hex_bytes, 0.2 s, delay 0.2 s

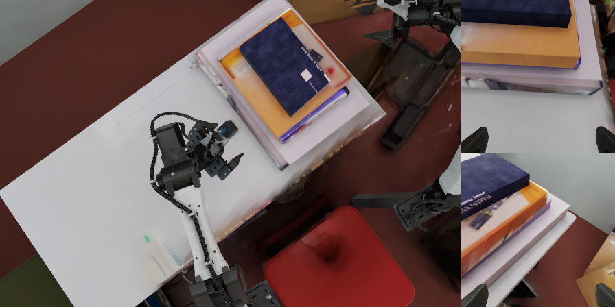R 356 1101 465, -83 54 15, 17 -2 99, 93. L -12 1101 147, 59 67 44, 64 -6 -77, 94. Camera 1283, 0 99 11, 100 0 0

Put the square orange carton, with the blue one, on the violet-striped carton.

8057FC8038078018080007F97FD8057FE7EC7FC00D
